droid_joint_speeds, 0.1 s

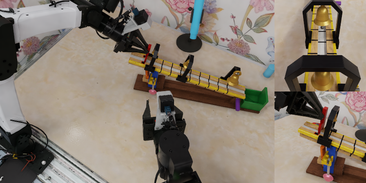R joints 51 75 26 41 12 1, 277 -20 192, 77 62 -13, 63 -78 1, 52. L joints -7 106 85 -31 50 45, 435 119 190, 30 -80 -52, -94 -34 0, 15. Camera -7 -140 714, 46 30 -83, 54 -84 -1

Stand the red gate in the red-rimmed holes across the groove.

[0.00, 0.00, 0.00, 0.00, 0.00, 0.00, 0.43, -0.01, -0.02, -0.02, 0.02, -0.03, 0.01, 1.00]
